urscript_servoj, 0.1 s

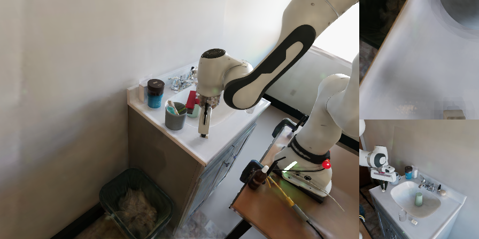R joints 29 3 2 -150 -3 145 49, 339 205 25, -12 -7 -99, 48 -87 0, 17. Camera 117 742 579, 41 -63 -66, -75 -65 15
servoj([0.5015, 0.0561, 0.0382, -2.6200, -0.0469, 2.5333, 0.8601])
rq_move(207)

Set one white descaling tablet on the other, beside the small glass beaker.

servoj([0.4897, -0.0574, 0.0400, -2.6389, -0.0300, 2.4449, 0.9074])
rq_move(224)
